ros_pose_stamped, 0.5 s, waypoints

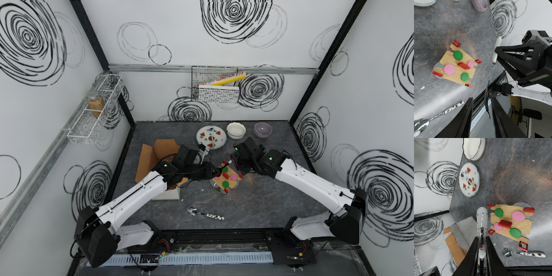R 281 -64 228, 59 26 -77, -60 -49 -63, 13. L 215 29 228, 23 -77 -60, -24 -64 73, 32. Camera -138 82 884, 64 -3 -77, -2 -100 2
right_pose: {position: {x: 0.2812, y: -0.0636, z: 0.2285}, orientation: {x: -0.836, y: 0.428, z: -0.216, w: 0.266}}
right_gripper: {position: 0.0126}
left_pose: {position: {x: 0.2147, y: 0.0286, z: 0.2278}, orientation: {x: 0.892, y: -0.062, z: 0.159, w: 0.420}}
left_gripper: {position: 0.0322}

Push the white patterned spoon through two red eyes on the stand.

right_pose: {position: {x: 0.2812, y: -0.0636, z: 0.2285}, orientation: {x: -0.836, y: 0.429, z: -0.215, w: 0.265}}
right_gripper: {position: 0.0059}
left_pose: {position: {x: 0.2231, y: 0.0107, z: 0.2222}, orientation: {x: 0.885, y: -0.061, z: 0.176, w: 0.428}}
left_gripper: {position: 0.0305}
